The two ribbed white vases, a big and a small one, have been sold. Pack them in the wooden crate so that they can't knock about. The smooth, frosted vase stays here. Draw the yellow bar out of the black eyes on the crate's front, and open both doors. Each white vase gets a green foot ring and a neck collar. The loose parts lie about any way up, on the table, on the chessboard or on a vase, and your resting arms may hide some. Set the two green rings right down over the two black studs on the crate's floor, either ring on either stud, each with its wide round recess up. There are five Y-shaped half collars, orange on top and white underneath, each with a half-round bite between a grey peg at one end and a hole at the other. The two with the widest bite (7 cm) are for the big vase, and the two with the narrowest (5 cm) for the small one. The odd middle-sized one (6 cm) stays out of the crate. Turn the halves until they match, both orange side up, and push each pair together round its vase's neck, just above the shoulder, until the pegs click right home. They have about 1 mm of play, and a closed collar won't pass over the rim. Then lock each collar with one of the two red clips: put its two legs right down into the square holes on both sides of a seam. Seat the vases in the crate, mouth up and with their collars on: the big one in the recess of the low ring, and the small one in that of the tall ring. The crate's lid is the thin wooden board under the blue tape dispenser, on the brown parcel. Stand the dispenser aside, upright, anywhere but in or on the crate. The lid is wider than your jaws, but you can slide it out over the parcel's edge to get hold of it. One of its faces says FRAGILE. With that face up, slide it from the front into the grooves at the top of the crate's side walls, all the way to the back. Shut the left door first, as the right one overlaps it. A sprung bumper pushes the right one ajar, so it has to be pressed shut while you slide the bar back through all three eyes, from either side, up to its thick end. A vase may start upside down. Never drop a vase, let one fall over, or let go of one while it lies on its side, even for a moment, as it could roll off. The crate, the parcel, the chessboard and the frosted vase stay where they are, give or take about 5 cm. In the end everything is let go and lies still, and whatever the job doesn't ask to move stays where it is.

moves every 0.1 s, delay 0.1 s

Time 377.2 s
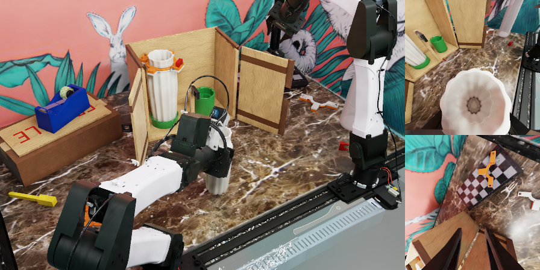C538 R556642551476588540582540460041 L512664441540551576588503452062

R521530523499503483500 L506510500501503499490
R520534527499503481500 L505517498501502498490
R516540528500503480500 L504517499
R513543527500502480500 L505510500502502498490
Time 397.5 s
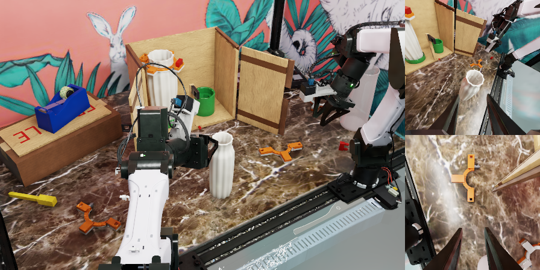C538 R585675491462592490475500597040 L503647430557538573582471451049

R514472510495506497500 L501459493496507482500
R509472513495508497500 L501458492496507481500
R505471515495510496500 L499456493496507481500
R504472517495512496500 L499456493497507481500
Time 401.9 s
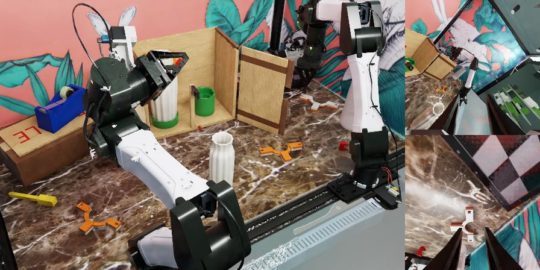C538 R588682551501600499551501586040 L490597431572493569541424449049

hold
R498507502504499501500
R497513503507499502500
R497519501507499502500
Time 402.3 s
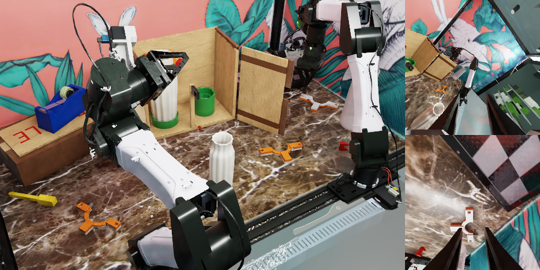C538 R588684551501600499551501586040 L490597431572493569541424449049

R498515501507499502500
R498510505507499502500
R498508506506499502500
R498508504504499501500
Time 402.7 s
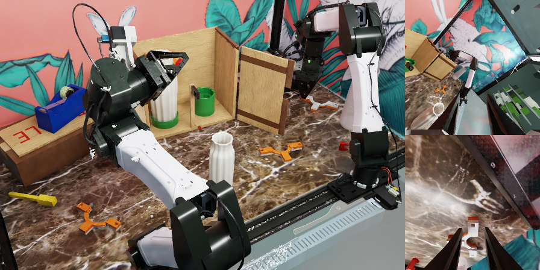C538 R588693549501600498550501586040 L490597431572493569541424449049

R498505503503500501500
R499506501
R500508499
R500510498
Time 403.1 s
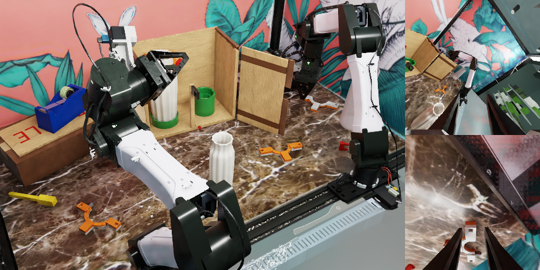C538 R588694550501600500550499587040 L490597431572493569541424449049

R500510498
R500509499
R500510498
R500505497499500500500
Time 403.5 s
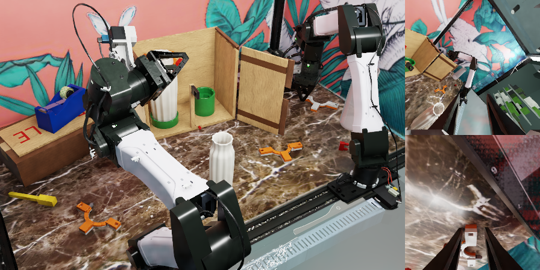C538 R588696550501600501550499587040 L490597431572493569541424449049

R500500498
R500499498
hold
hold
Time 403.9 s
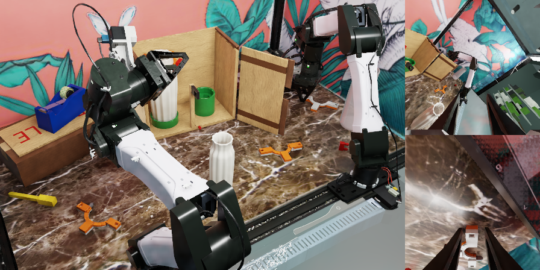C538 R588696549501600500550500587040 L490597431572493569541424449049

hold
hold
hold
R500500499499500500467
R500500497499500500467
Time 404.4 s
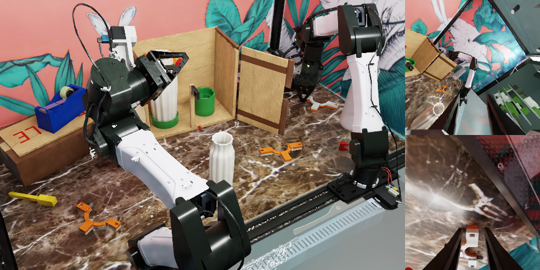C538 R588696549501600500550500587032 L490597431572493569541424449049

R501493496499500500484
R501486495499500500491
R500471497501500500491
R500457502504500501491
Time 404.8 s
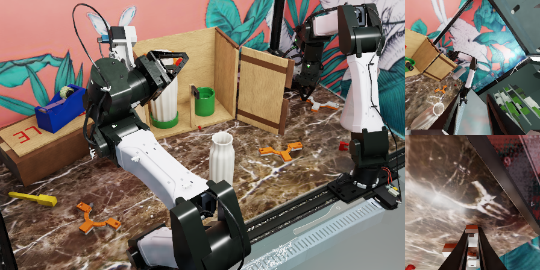C538 R588696548501600498550501587018 L490597431572493569541424449049

R499454505505500501490
R499454505506501502490
R500469501504501501490
R501483497
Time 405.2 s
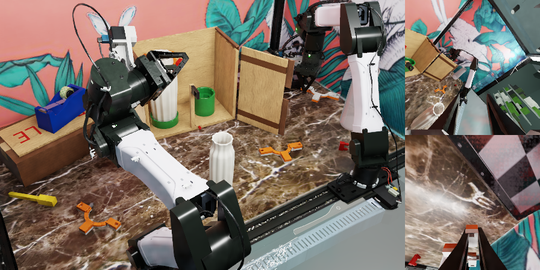C538 R588687550501600501550499587018 L490597431572493569541424449049

R501493495500500500490
R501496496499500500490
R501498497
R501498498
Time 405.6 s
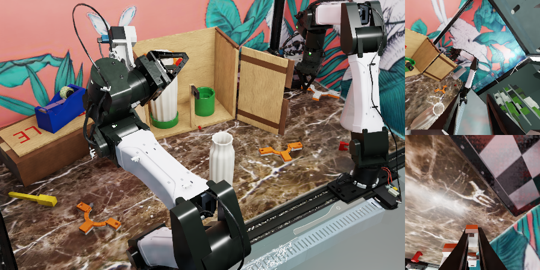C538 R588686549501600499550500587018 L490597431572493569541424449049

R500498499
R500498499
R500498499
R500498499
R500498499
R500498499
R500498499
R500498499
R500498499
R500498499
R500498499
R500498499
R498487494501497506490
R495476488502493511490
R494462484505491515490
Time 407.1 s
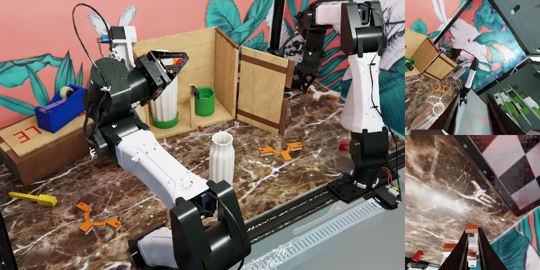C538 R587685548499600499549501587018 L490597431572493569541424449049

R493452483507490517490
R496461488506493514490
R495464487505493514490
R493467484504492514490
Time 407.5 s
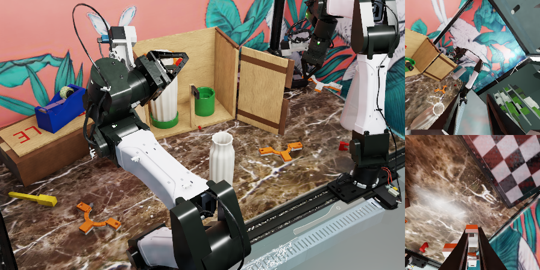C538 R585672544485599506541501591018 L490597431572493569541424449049

R492464482505492515490
R491457481507492516490
R490455480508493517490
R488456479507492517490
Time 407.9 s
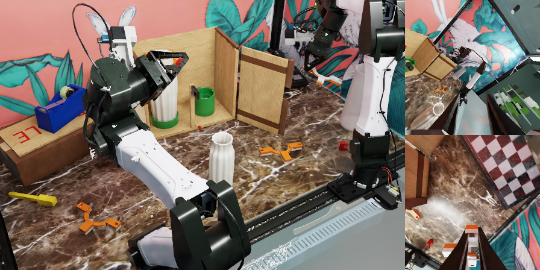C538 R583661539472596510535500594018 L490597431572493569541424449049

R491471484504494513490
R491473487504495512490
R490471489505495511490
R490464489507495512490
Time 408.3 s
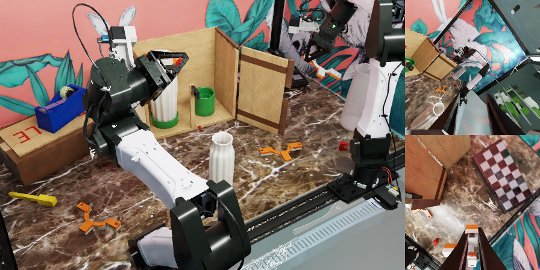C538 R580651534461591513529499596018 L490597431572493569541424449049

R489457488510495513490
R487452485511494514490
R485451482511494515490
R483451480510493516490
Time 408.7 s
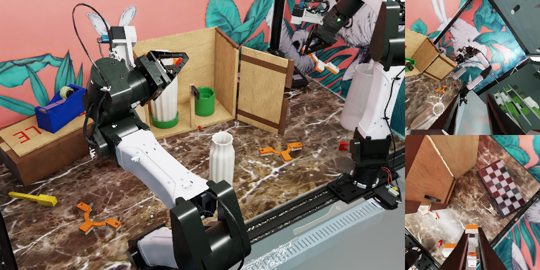C538 R577641529451586516525496597018 L490597431572493569541424449049

R486464486507495513490
R485465485507495513490
R482465483507494514490
R480459480508493515490
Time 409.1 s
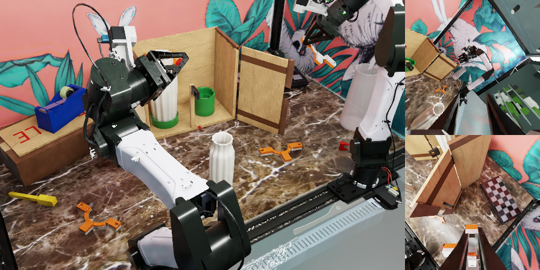C538 R573630522441578519521493598018 L490597431572493569541424449049

R483465484507494513490
R481463482507495513490
R480462481506496514490
R478458478506496516490
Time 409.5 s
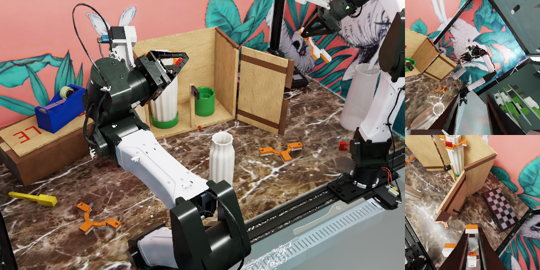C538 R569623517433572519517490598018 L490597431572493569541424449049

R475454477507496518490
R473453477509495519490
R474458482509495518490
R474460483509495517490
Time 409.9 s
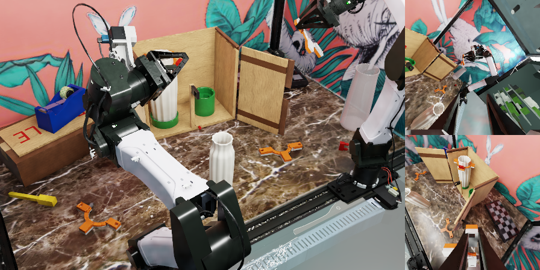C538 R563612508423561520515486598018 L490597431572493569541424449049

R475463483507496517490
R474463482507496516490
R474461480508497517490
R473459480510498517490
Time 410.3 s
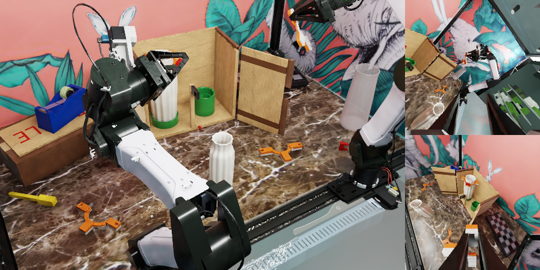C538 R556603500415549520512481598018 L490597431572493569541424449049

R476463485509500515490
R476463487509500516490
R476464490510501516490
R474463488510501517490
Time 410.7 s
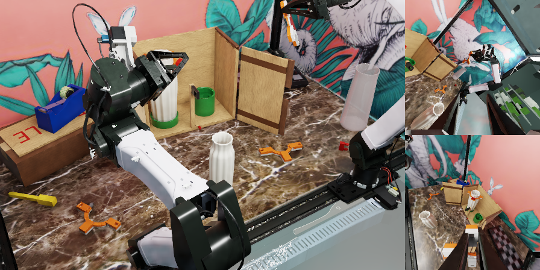C538 R547594489408535516508476597018 L490597431572493569541424449049

R481468496509502514490
R483467498509503515490
R483468498509503516490
R479468491509501517490
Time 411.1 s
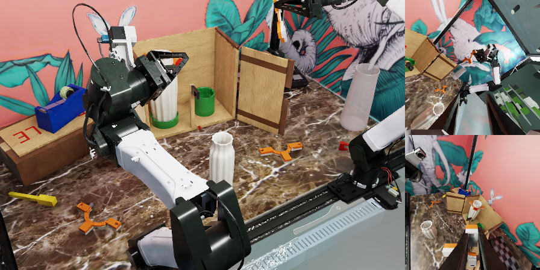C538 R542589484405526515508473596018 L490597431572493569541424449049

R478464488510500518490
R480462488511501519490
R480463488510501520490
R481465488509501520490
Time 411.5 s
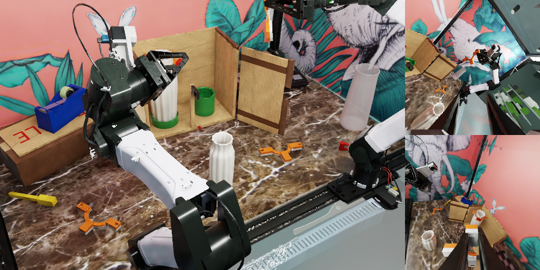C538 R535584476402515510504468595018 L490597431572493569541424449049

R481464488509501521490
R478464485510500523490
R475465481511499525490
R478467483510500524490
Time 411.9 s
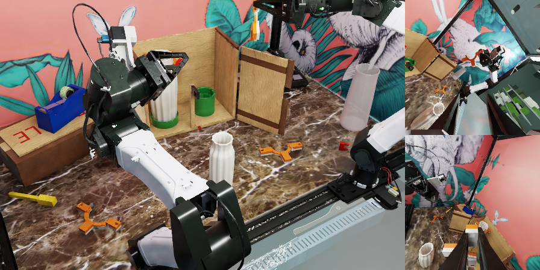C538 R527582467400503503502463593018 L490597431572493569541424449049

R478469483511500526490 L503497503501499501500
R477472484512500527490 L505495505502498502500
R481475488511500525490 L506493505503498502500
R486478489509500526490 L511493505503498502500
